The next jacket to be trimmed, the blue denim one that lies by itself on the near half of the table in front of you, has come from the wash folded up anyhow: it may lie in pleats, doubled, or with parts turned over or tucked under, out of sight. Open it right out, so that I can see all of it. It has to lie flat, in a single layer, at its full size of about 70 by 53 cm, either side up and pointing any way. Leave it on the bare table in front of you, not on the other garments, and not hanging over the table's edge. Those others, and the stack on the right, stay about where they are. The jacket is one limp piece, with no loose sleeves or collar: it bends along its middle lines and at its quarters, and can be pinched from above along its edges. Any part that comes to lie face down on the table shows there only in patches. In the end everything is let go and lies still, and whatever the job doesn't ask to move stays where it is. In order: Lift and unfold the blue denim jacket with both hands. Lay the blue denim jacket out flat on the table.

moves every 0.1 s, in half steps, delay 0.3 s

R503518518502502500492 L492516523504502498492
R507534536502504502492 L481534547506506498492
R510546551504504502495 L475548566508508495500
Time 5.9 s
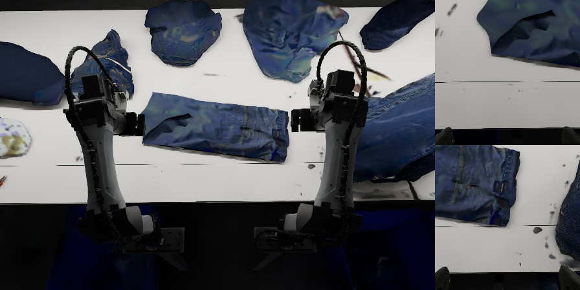C558 R569658368499588548600501500093 L431662365501589545600499500093

R509528547506504502500 L480538558508508495500
R510528555510504501492 L480534562512510497492
R510532559512506501492 L481530566516512497492
R513542565510506503500 L475540576516514495495
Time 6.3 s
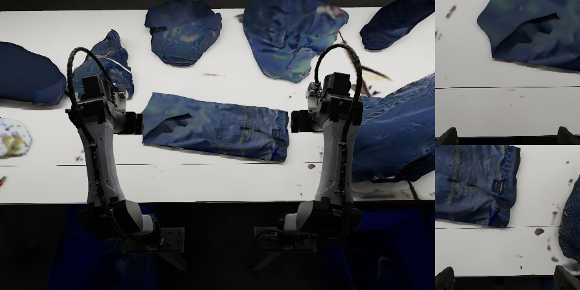C558 R570664371499589546600501500086 L429668371502589545600498499086

R510530553508506501500 L482534561512512495500
R510528557510506501492 L482534563512512495492
R510530559512506501492 L483532565516512495492
R511540565510506503500 L475540574516512495500
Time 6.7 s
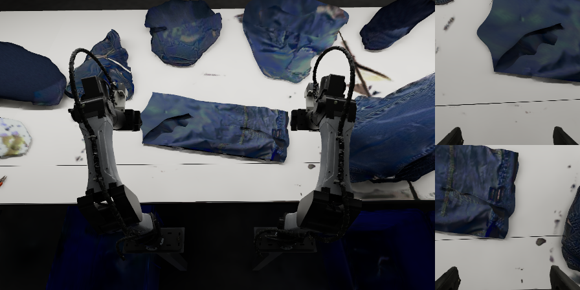C558 R571671378499588548600502498078 L425674380505587549600496496079

R508532554508506501500 L482536557512510495500
R508532556508506501492 L482536559512512495492
R510532557510506501492 L480534564516512495492
R509540566510506503495 L475542574516514495495
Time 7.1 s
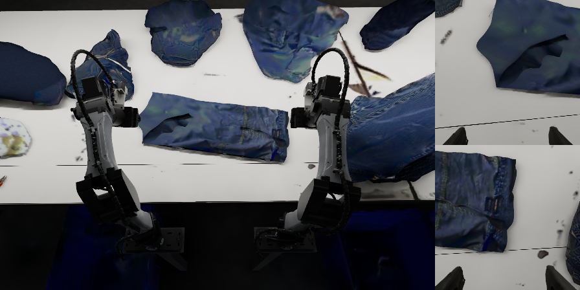C558 R573677385500587549600503495071 L422680389509585553600495492071

R506534552508504503500 L482536557512512495500
R506532554510504503491 L482536557512512495491
R506530556512506501491 L480532562516514495491
R509540564510506501495 L475540572518514495495
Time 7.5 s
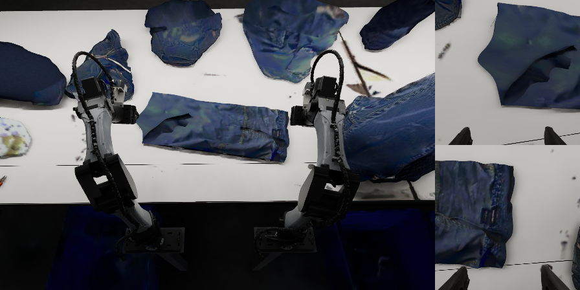C558 R575684392500586551600504493063 L418687398512582556599493489063

R506534552508506501500 L480530558516512495500
R504536554508506503487 L480524564518514495487
R504536558512506503487 L479516570524516494487
R507546568512508503493 L476524582526518494493
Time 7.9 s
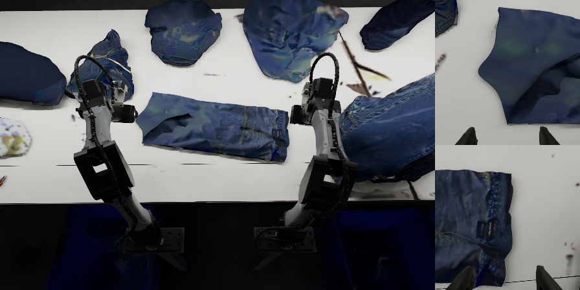C558 R576689397500585553599505490054 L415694405516580558598491485055

R502538554508506503500 L480520562522514494500
R502538556508504501500 L484522561516510497500
R502538558508502501500 L483520567514508499500
R503542564508502499500 L479526576512508501500
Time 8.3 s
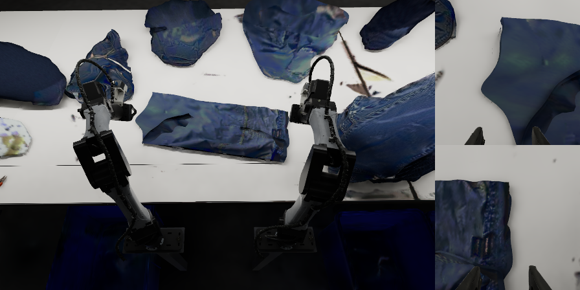C558 R578697405501584555599507487042 L412702415522576561597489479043

R502536554506500500500 L486526559508506499500
R500524552508500499500 L495528546506506498500
R500508552512500499500 L501522540506506500500
R500504552512500497500 L501518542508506499500
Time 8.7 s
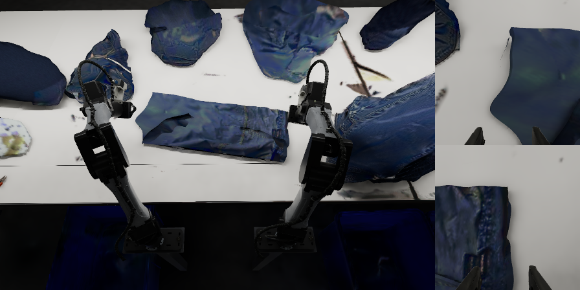C558 R578706411500584554599509486042 L408708425523573564597490477043

R497508548510500499500 L505520538506506498500
R497506542508500499500 L506518532506506498500
R497502536508500499500 L508512528504504498500
R496500534508500497500 L508508526504504498500
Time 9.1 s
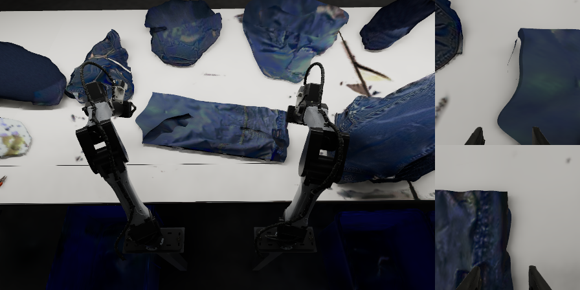C558 R579711415500584554599509486042 L406713429523573564597490477043

R496498532508500497500 L508508528504504498500
R496500534508500499500 L508510526504504498500
R498502532508502499500 L508514524
R498500528506502500500 L507512518
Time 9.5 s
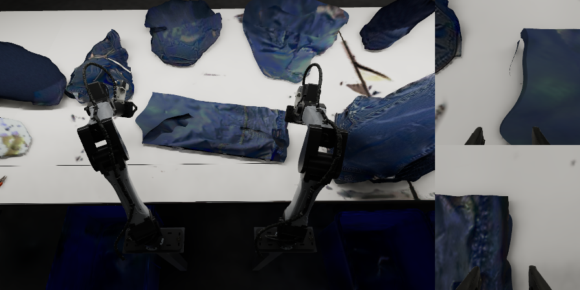C558 R579714418500584555599509486042 L406716432523573564597490477043

R498494524506500500500 L507506516
R498490522506500500500 L507502514
R498490522506500498500 L507500514
R497490520506500498500 L507500512
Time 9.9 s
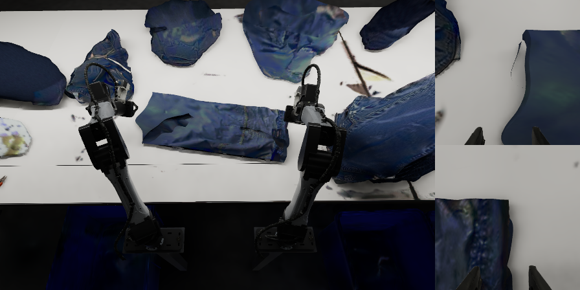C558 R579715419500583555599509486042 L406718434523573565597490476043

R497492520 L509502511
R497494516 L509502507
R499496510 L508500505
R500498504 L504498504
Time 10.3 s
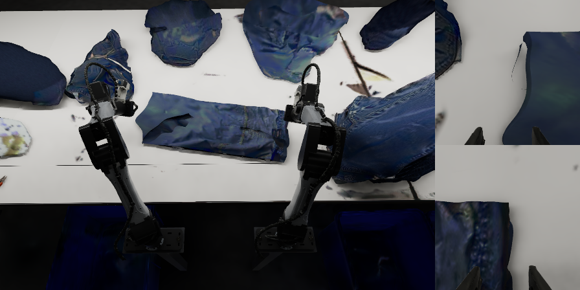C558 R578715421501583556599508486042 L406717435523572565597491476043

hold
hold
hold
hold
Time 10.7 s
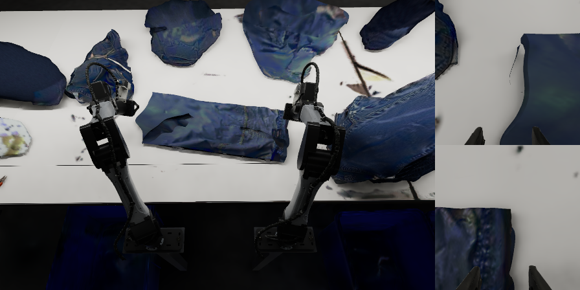C558 R578714422501582557599508486042 L407718436525572565596490475043

hold
R500506502 L500506502
R502510504 L498510506
R502514506 L499514510
R502510504 L499510508
R504508506 L501508510
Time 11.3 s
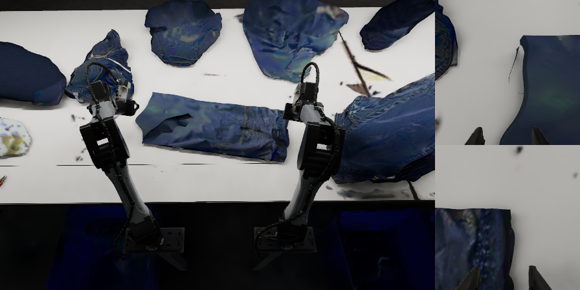C558 R578714422501582557599508486042 L407718436525572565596490475043

R504508506 L501506512
R507512508 L501508516
R504510506 L501508510
R506510506 L503510510
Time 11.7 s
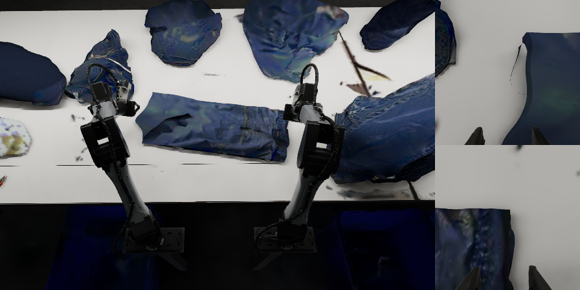C558 R578717423501582557599508486042 L407720437525572565596489475043

R506508506 L501510510
R508508505 L499512512
R506506504 L499510510
R508508503 L499512508
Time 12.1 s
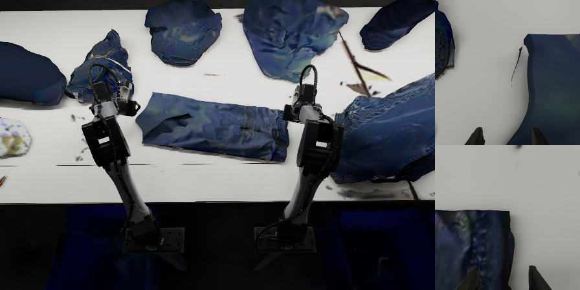C558 R579719424501582557599508486042 L407721438526572565596489475043

R508508503 L499512508
R508508503 L501512508
R508506501 L499516508
R508502501 L498518506
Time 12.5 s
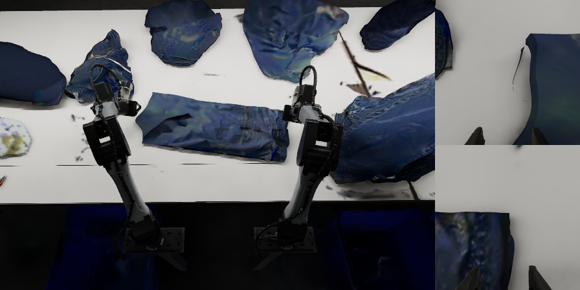C558 R579720425501582557599508486042 L407723440526572565596489474043

R508500501 L498516504
R506500500 L498516502
L498518500
R504502498 L500520498
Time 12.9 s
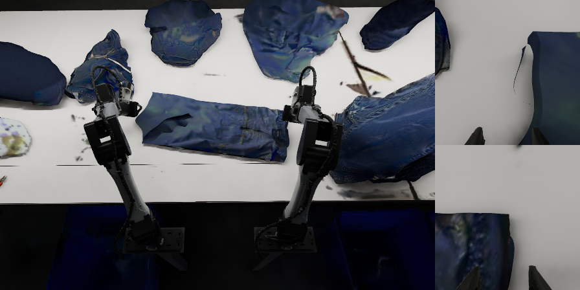C558 R579721425501582557599508486042 L407726441526571565596489474043

R504502498 L502526496
R504502498 L502532494
R504502498 L503534492
L503538490
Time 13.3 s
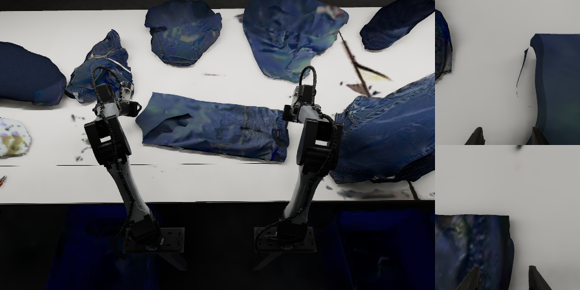C558 R579720425501582558599508486042 L407726442525570566596490474043

L503538490
L503536490
L503536490
L503536490
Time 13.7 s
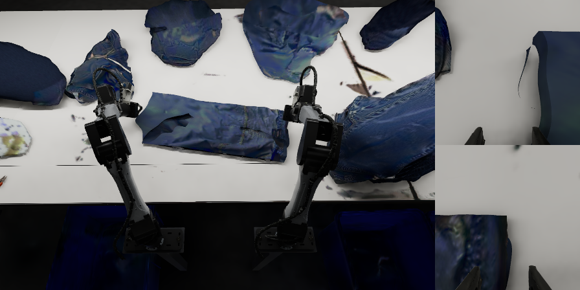C558 R580720425502582558599508486042 L407728442525570567596490474043

L503536490
L503536490
L503538490
L503536490
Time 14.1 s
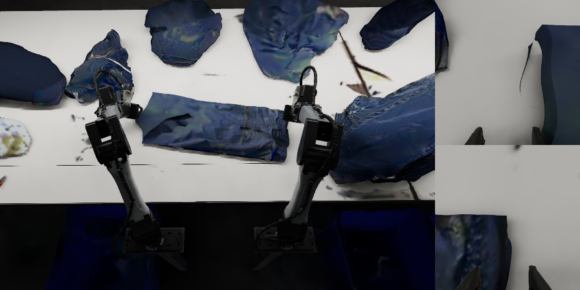C558 R580720425502582558599508486042 L407730442525570567596490474043

L503536488
L503538488
L503536488
L503532490
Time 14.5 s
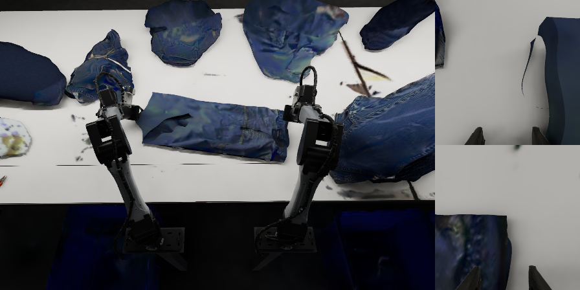C558 R580720425502582557599508486042 L407733442525570567596490474043

L503528488
L505524488494498500500
L505524488494498500500
L505524486494498500500
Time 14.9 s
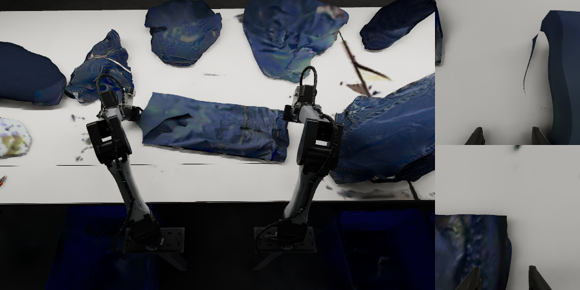C558 R580720425502582557599508486042 L407735442525570567596490474043

L505522486492498501500
R500500500 L500500500500500500500
hold
hold
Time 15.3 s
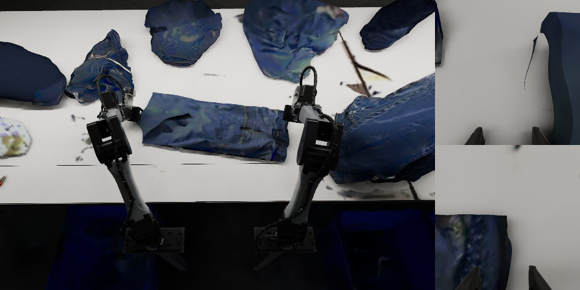C558 R580721425502582557599508486042 L407735443525569568596491474043

hold
L500502500500500500495
L500500500500500500495
L498502500500500500491
L498502498500498500491
L496502498498498502491
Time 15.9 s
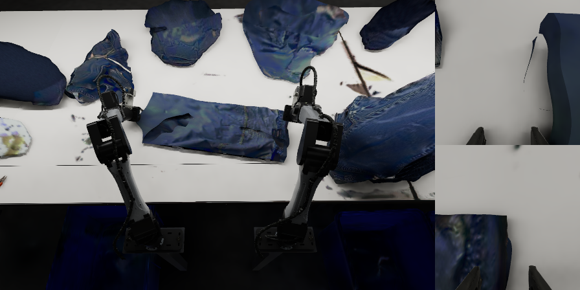C558 R580721425502582557599508486042 L407735443526568568596491474040

L492502499498498502491
L492502499498498502491
L492502499498498502491
L496502498498498502491
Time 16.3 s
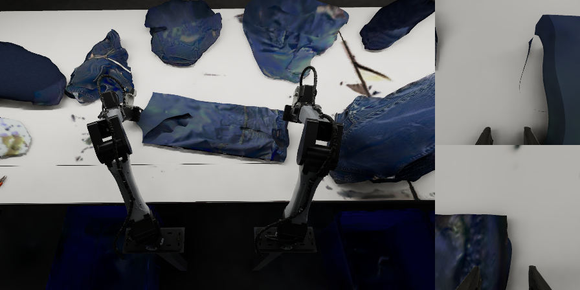C558 R580721425502582557599508486042 L408735443527568568596490473027

L496502498498498502491
L496502498500498502493
L500498500502502500494
L502496502502502498495
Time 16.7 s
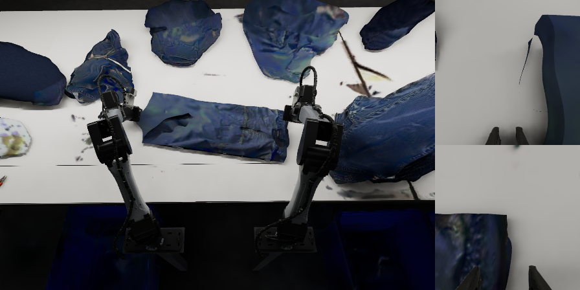C558 R580721425502582557599508486042 L408735443526569568596490474014

L504496504502502498495
L504496504502502498495
L504496504502502498506
L502496502
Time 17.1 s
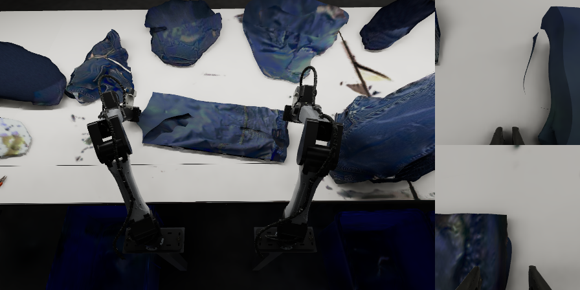C558 R580721425502582557599508486042 L407736442524570567596491475010

L502496504
L502496502
L502496502
L500496502
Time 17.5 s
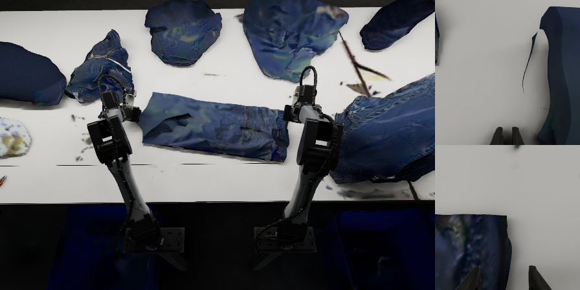C558 R580721425502582557599508486042 L407736442525570567596491474010

hold
hold
hold
hold
